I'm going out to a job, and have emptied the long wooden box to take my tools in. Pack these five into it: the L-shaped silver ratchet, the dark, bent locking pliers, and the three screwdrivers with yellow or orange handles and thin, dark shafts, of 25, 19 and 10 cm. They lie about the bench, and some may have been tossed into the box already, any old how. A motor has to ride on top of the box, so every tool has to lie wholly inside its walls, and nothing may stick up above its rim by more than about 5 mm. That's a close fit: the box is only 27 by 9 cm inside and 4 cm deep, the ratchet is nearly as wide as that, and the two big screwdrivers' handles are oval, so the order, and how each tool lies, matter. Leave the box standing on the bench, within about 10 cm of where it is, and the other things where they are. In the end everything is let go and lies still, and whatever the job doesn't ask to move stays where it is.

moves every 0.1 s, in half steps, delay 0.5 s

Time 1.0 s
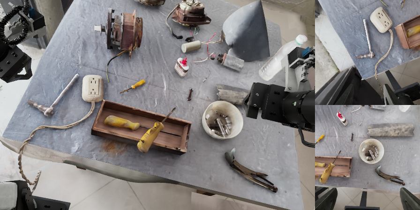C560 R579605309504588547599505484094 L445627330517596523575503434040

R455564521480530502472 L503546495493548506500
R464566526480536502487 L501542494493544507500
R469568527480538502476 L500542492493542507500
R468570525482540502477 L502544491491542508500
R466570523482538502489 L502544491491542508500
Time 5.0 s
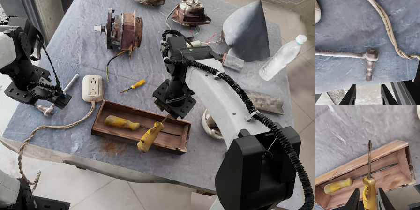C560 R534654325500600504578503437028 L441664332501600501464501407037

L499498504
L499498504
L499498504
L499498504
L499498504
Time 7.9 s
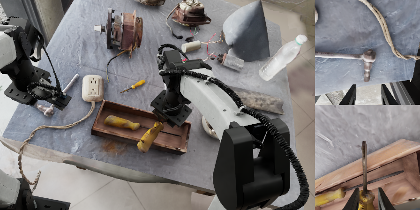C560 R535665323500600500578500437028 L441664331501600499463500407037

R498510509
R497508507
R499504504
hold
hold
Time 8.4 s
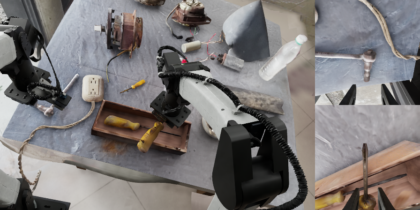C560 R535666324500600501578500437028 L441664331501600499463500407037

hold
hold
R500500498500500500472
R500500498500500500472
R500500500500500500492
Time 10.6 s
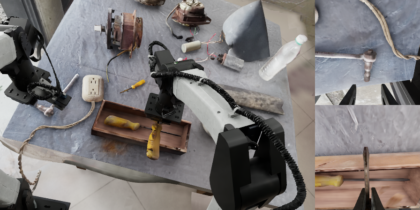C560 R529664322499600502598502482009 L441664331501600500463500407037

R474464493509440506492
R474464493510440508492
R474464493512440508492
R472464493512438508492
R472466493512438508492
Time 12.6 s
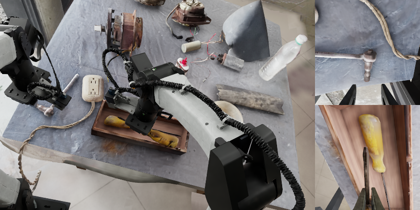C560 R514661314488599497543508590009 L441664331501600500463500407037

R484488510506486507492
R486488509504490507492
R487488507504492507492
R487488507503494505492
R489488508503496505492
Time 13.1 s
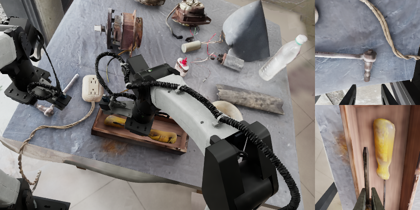C560 R512663313487599495526508596009 L441664331501600500463500407037

R491490508503496504492
R493492506
R496496503
hold
hold
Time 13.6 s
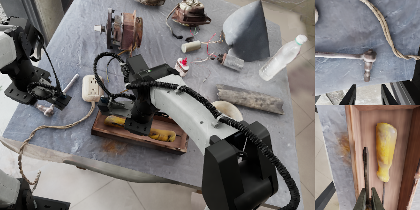C560 R512662313485599495523508597009 L441664331501600500463500407037

hold
hold
hold
hold
R504518497499504496492
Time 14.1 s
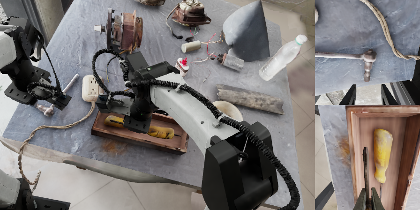C560 R510661315484599496521507598009 L441664331501600500463500407037

R504536499500508492492
R506536499500508492492
R510544500501510494492
R516544501501510496492
R517546503501510496492
R515540505501508496492
R513534503504508497492
R513532501504508497492
R514532499501508496492
R513528501501508496492
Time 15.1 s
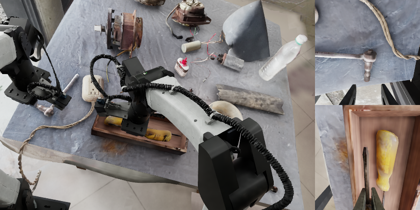C560 R509666314484599495521508597009 L441664331501600500463500407037

R513530501501508496492
R514528497501508496492
R514524497501508496492
R514518499501508496492
R515514501501508496514
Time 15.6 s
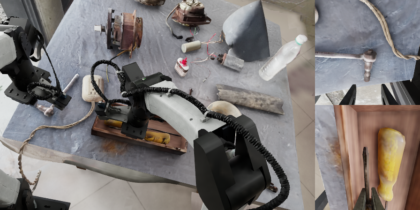C560 R509671314484599496521507597009 L441664331501600500463500407037

R514514499499508496507
R516514497499508494500
R514512497499506494500
R512510500501504496500
R508506500
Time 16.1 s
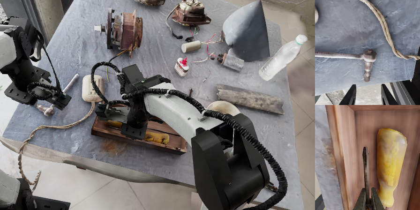C560 R509673314484599497521507597010 L441664331501600500463500407037

R506504501
R504500499
R504500499
R504500499
R504500499
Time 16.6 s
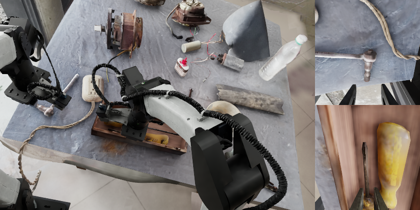C560 R510674314485599497523506597016 L441664331501600500463500407037

R504500499
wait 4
L500522500
L498540502
L498554500
L499548494
L501540496
L501534496
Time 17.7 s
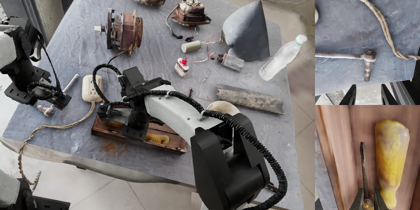C560 R511674314485599497524506597016 L441664331501600500463500407037

L501536494
L500536490
L500532492
L500530492
L500530490
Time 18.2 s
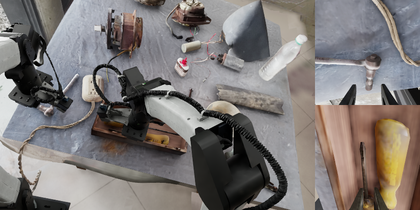C560 R511674314485599497524506597016 L441671332501600501463501407037

L500530488
L501524487
L501518487
L501514487
L500514488
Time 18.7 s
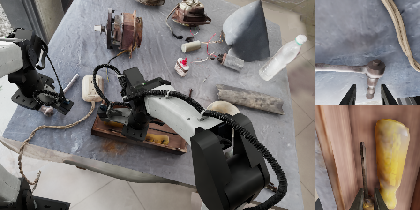C560 R511674314485599497524506597016 L441675333501600501463501407037

L500514488
L501514487
L502510489
L501506494
hold
hold
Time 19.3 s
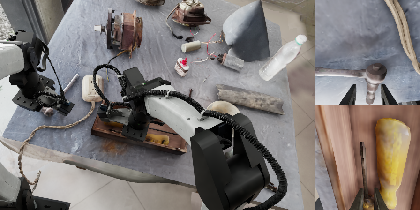C560 R511674314486599497524506597016 L441677332501600501463501407037

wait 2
L500500498500500500462
L500500498500500500462
R500476498 L500500500500500500476
R500454498 L502500500500500500475
R502430500 L502470498500496498475
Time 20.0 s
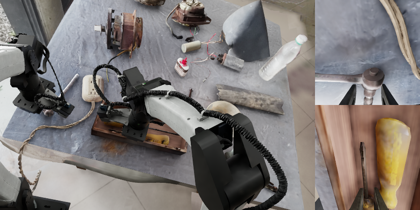C560 R511674314486599497524506597016 L441678331501600500463500407037

R502408502 L502440498500492498490
R511400504505500503508 L515410495499478496490
R519398504507500505508 L532382497501464494490
R535414501507500505513 L555380499504454491490
R544428497507500505509 L576394493504452489490
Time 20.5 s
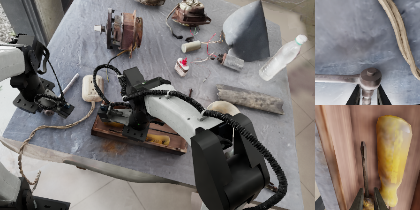C560 R512673313487599495524508597016 L441678331501600500463500407025

R540442496509498504500 L578418482501456487490
R549452492509498502510 L583432479500454488490
R558464486508498500510 L587436484503450487490
R562472485508500500505 L584434493507452486490
R568476484510500500511 L587436496509450486490
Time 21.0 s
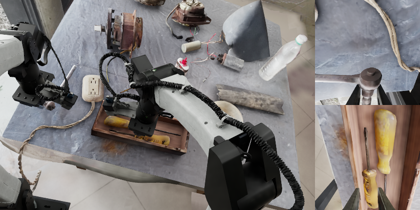C560 R517661312488599494527509596029 L445667331501600498475498403025

R569478486510500500511 L589438498509448486490
R563482487510500500506 L586442499511450485490
R563484489512500498507 L591444498511450483490
R567488486512498498507 L594444499513448483490
R563488489512498498500 L589444504513450483490
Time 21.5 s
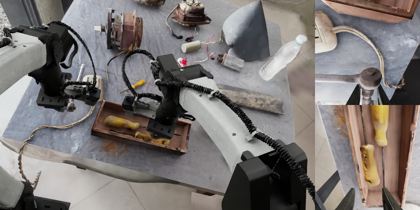C560 R530656310489599495532508594046 L462662326505600495499495400025

R566488493512498498500 L595446507514450481490
R566490493514498497500 L599446512516448480490
R562492493514498497500 L597450515516452480490
R566492493514498497500 L602452518518450480490
R567492496516498497500 L604458521518448480490
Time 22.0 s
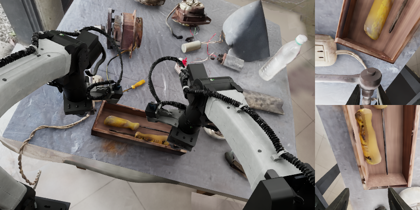C560 R546656305491600496538507592058 L478660321507600495523494403025

R563494499516496497500 L601462522516450480490
R566496501515496495500 L602468522514450481490
R570496502517496494500 L605470525517448482490
R568496502517496492500 L599468527519450482490
R570496502519496492500 L603468526521450481490
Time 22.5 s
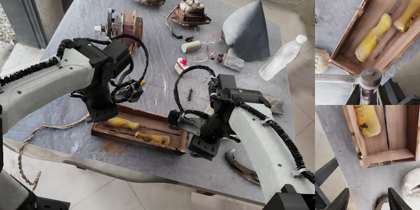C560 R558657300492600496543507590058 L492658318509600499543495410025

R572496504519496492500 L604468528521448483490
R570498504517496492500 L600466530521450483490
R572498504516496490500 L604468530521450483490
R574500503516494489500 L604468528521448481490
R570502504514494489500 L600468528521450483490
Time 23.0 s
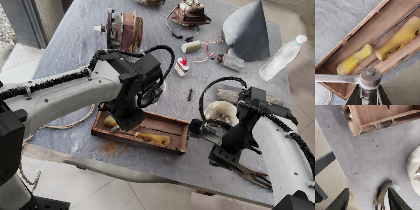C560 R572659295493600497548506588058 L509659315512599503563494422025

R571502506514494489500 L599470527521452483490
R565504507512494489500 L595470527521454483490
R558508506511496492500 L587470527521456483490
R549506510509494492500 L573470528521462483490
R541506512509494492500 L561468528520466486490
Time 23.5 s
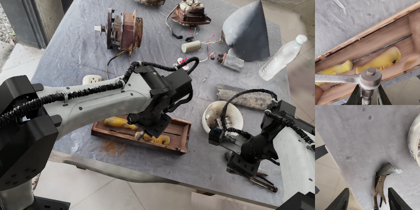C560 R586661291495600500552502585058 L525661313511599509580496440025

R536504515509494492500 L555466530520472486490
R534502516509494492500 L553464528520476486490
R532502516509496492500 L544466524518480488490
R530500516509496492500 L542466524516482489490
R528500517509496492500 L540466524516484489490
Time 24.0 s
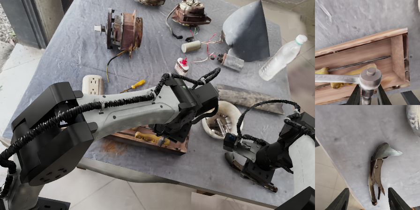C560 R596662288498600502554499584058 L539663312510598515590497457025

R528500517509496492500 L540466524516484490490
R528500517509496492500 L537466523516484490490
R524498518509496492500 L533464522516488490490
R520496518507496494500 L522464520514490491490
R518496517507496494500 L519462521515492493490
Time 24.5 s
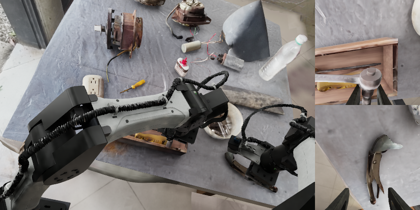C560 R600664287498600503555499584058 L545664313510598518594496466025

R516496517507496494500 L517462523515492493490
R516494519507496493500 L519462523515494493490
R516494519509496492500 L519462523515494493490
R514494518507496494500 L516468519513496493490
R511494514505498495500 L508480511509498496490
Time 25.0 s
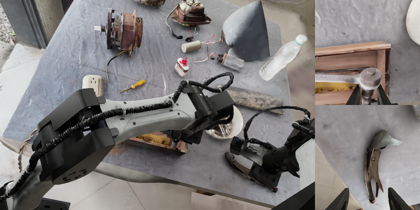C560 R602664287499600503555498584058 L548665313511597520596496471025

R508494511 L501490506
R506494509 L503492504
R504496507 L502492502
R501498504 L502494500
L500494500
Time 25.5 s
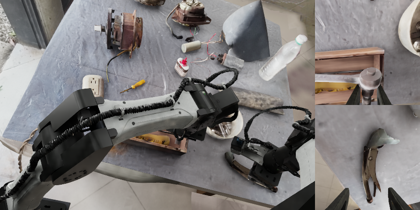C560 R603664288501600505554496584058 L550661315512596525596495473025

L500494500
L500494498
L500494498
L500494498
L500494498
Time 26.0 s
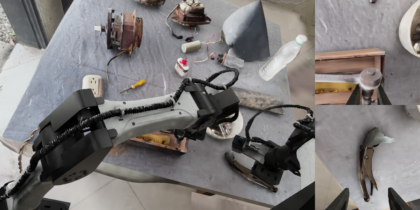C560 R604664289502600506553494584058 L550661316512596527596496473025

L500496498
L500496498
L500496500
L500496498
L500496498
L500496498
hold
hold
hold
L500504500
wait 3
L502518502499492496490
L503536504499484494490
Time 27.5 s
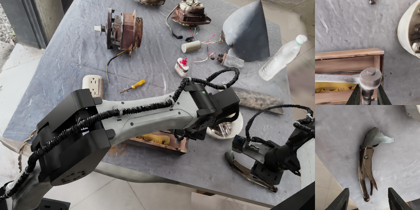C560 R604664289502600506553494584058 L550660316512596527596495473025

L502544502499486494490
L507540503501492494490
L511530502501498494490
L512526500
L510526500
L508528500
L509526502
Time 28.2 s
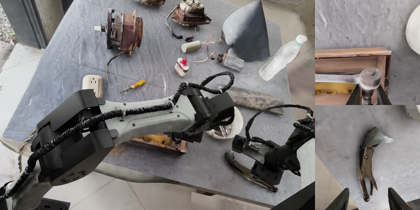C560 R604664289502600506553494584058 L548666315511596526597495478025

L507526505493500497490
L505528505485500499490
L505530503484500499490
L504534501470502502490
L502536502456504505490
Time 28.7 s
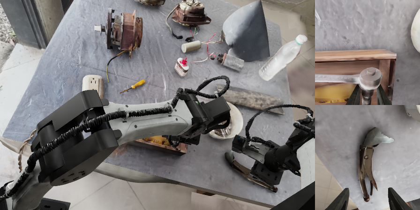C560 R604664289502600506553494584058 L549669315513595527597494478025

L502536500462506506490
L493538493471506508490
L491536487481506508490
L496534491485506507490
L499532494487504507490
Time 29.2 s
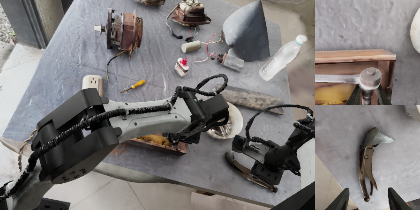C560 R604664289502600506553494584058 L550669315515597521597490479025

L499532496489504506490
L498528498491502506490
L494518499495502503490
L496506501
hold
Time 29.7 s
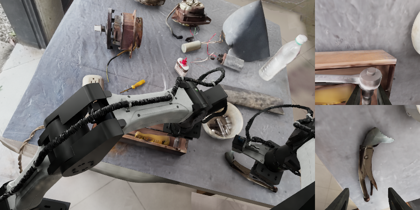C560 R604664289502600506553494584058 L550670316515598512597487479025

hold
hold
L498502500
L500506500
L500506500500500500514
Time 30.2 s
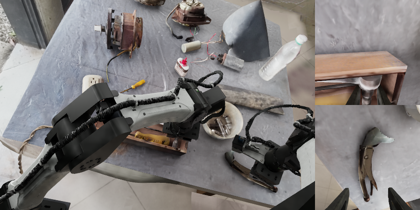C560 R604664289502600506553494584058 L550674315513599507597489478025

L500506500500500500506
L500506500
L500506500
L500506500
L500506500
L500506500
L498478500
L496450499
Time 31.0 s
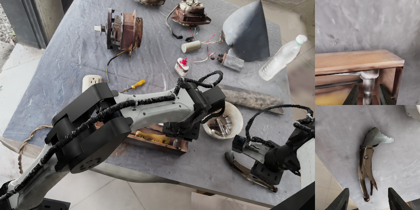C560 R604664289502600506553494584058 L550674315513599507597489477031

L496426501
L492410500
L476420511499506504500
L460430523501512506500
L443450542502520508500
L436466554504528507500
L442468555505532505500
L447470558507536503500
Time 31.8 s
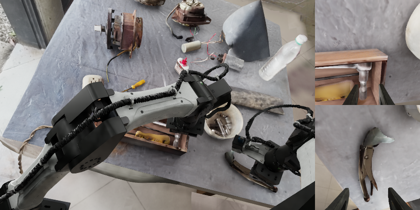C560 R604664289502600506553494584058 L552665317515599508597487477031

L451472557509540502500
L449474561509542502500
L465474540508532500500
L466476542508532500500
L465480546508536500500
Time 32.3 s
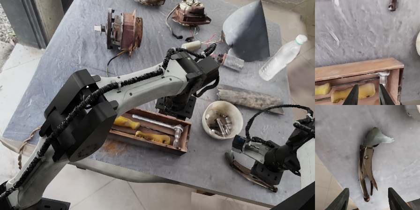C560 R604664289502600506553494584058 L541663329511599508594492466031

L457482560508538500500
L467482548506530501500
L467488548506530501500
L471500539503532504500
L471506539501532504500
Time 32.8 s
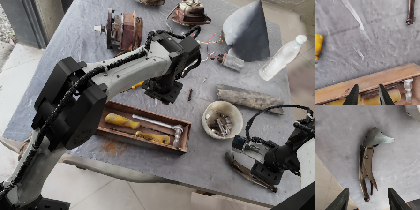C560 R604664289502600506553494584058 L532662340511599510587495451031

L473510536501528504500
L478514521496522503500
L486516511496520503500
L493516507496518501500
L495516507496516501500
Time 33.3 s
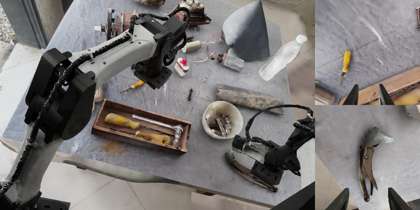C560 R604664289502600506553494584058 L524659353513598515576499435031

L494516509496514499500
L496514511496512499500
L498514511496510499500
L500514510496510499500
L497516507496510499500
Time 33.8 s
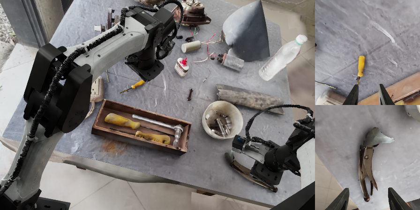C560 R604664289502600506553494584058 L519660358513598515570502428031

L500514500496508499500
L503512495496506499500
L507512493494504499500
L507512493493504497500
L507512493493502497500
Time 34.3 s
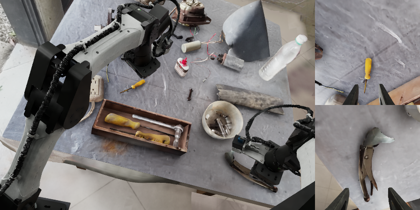C560 R604664289502600506553494584058 L517661361513598516565503424031

L507512493493502497500
L505510495
L503508495
L502502498
hold
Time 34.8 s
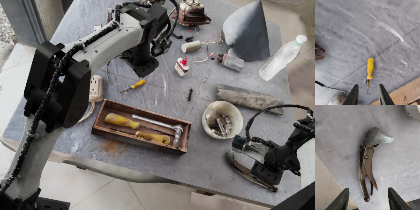C560 R604664289502600506553494584058 L517661362514598515564503423031

hold
hold
hold
hold
hold
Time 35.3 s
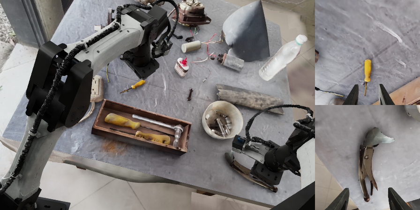C560 R604664289502600506553494584058 L518662361515598513564501423031

hold
L498524500500502502500
L498542500
L498554500500504500500
L498548502
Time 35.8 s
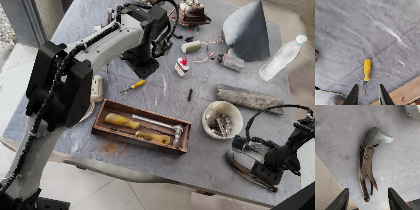C560 R604664289502600506553494584058 L517662361515598513563500423031

L502540508
L506534509505502497500
L506536507
L506532507
L505530505
L505532503
L502532502
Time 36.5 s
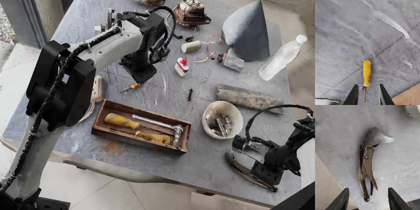C560 R604664289502600506553494584058 L516669360513599510562500422031

L503532504
L502526502
L502520502
L502514502
L502514502
